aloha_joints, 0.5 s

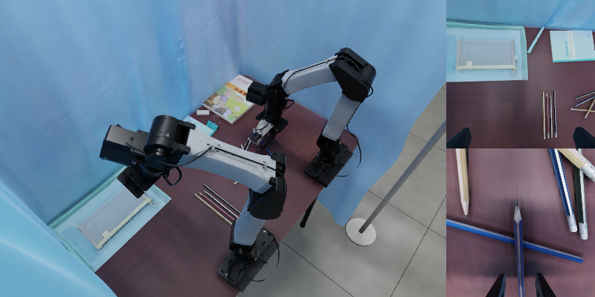R joints 13 85 44 -49 -3 -77, 218 -170 37, 1 5 -100, 100 -1 0, 31. L joints 35 80 106 -93 23 28, 250 322 336, 51 -12 -85, 0 -99 14, 94. Camera -185 528 1005, 41 -44 -80, -75 -66 -1
[0.608, 1.403, 1.845, -1.629, 0.402, 0.489, 1.00, 0.229, 1.478, 0.777, -0.855, -0.048, -1.336, 0.33]

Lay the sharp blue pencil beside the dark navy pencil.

[0.608, 1.403, 1.845, -1.629, 0.402, 0.489, 1.00, 0.235, 1.537, 0.736, -0.757, -0.049, -1.362, 0.34]
